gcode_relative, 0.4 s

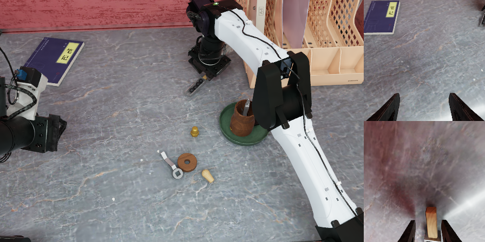R 518 -97 16, 17 4 -98, -71 -69 -16, 32. L 264 261 164, 67 -18 -72, -25 -97 0, 64. Camera -117 4 714, 56 -3 -83, -5 -100 0

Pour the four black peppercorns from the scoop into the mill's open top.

T1 G91 G1 X-0.1 Y0.2 Z-0.1 A0.6 B0.0 C-0.2 S0.0
T2 G91 G1 X0.0 Y0.0 Z0.0 A0.0 B0.0 C0.0 S63.3
